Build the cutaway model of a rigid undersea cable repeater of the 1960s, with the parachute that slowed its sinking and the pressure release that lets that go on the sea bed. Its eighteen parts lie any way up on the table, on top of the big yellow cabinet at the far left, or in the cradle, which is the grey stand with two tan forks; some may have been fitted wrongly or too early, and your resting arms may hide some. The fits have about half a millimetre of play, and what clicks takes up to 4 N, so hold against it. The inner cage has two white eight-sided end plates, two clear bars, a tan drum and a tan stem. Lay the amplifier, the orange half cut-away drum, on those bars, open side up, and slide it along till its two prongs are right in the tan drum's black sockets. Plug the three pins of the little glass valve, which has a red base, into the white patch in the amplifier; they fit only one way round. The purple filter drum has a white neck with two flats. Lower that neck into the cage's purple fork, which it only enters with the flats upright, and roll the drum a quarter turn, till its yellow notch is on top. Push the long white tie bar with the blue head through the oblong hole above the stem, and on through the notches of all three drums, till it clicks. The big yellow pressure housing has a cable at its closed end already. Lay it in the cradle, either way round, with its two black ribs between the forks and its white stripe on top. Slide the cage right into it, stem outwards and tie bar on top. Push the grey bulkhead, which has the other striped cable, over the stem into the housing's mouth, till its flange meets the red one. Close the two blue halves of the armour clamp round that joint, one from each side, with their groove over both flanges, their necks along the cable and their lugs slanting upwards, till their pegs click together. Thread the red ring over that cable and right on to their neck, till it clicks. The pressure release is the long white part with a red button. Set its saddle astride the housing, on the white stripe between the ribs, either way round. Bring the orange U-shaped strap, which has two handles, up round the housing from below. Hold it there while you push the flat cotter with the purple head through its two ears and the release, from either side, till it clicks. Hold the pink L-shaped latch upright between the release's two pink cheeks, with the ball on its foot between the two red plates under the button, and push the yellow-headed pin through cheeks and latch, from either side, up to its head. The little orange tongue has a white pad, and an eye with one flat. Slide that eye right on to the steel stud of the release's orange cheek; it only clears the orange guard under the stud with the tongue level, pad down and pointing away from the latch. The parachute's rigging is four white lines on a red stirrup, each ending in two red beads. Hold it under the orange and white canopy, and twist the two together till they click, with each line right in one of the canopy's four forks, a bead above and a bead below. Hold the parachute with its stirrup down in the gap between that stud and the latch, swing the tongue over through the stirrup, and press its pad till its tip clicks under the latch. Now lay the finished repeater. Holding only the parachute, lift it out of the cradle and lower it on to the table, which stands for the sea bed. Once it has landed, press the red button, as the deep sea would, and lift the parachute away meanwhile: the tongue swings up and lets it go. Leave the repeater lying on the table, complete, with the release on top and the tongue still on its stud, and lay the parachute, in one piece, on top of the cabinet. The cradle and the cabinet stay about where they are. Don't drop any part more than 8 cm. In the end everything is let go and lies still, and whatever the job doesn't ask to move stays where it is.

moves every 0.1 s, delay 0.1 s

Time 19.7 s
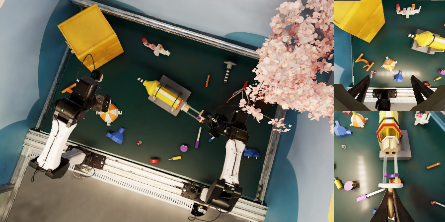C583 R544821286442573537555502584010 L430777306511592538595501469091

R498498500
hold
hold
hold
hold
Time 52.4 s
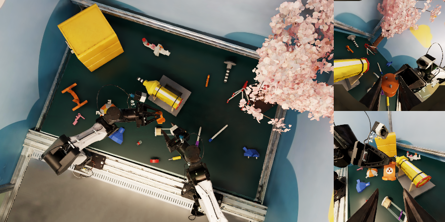C583 R500799276441528575580516557050 L493793289600499505503430428035

R501497500498501501500 L500501501
R502495499496502502500 L501502502500499499490
R502495499496502502500 L501501502
R501492501498501503500 L501501501
R501491502499501503500
R500490503
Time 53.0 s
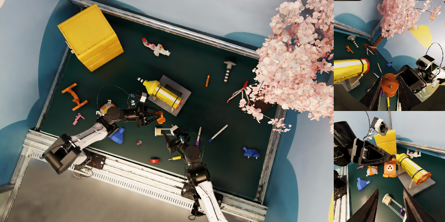C583 R501800275441532574581517557050 L493793289600498505502431428035

R499489503
R498488503 L499502501
R499490503 L499502501
R499495501 L499502500
hold
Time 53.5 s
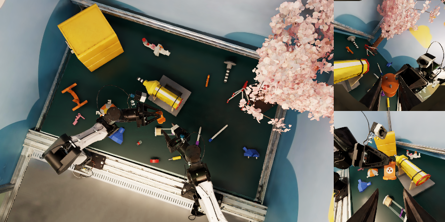C583 R501798276441530575581519556050 L493793289600497506502431428035

hold
hold
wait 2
R494500506502500499509
R490501510503500499509
R488501513503501499505
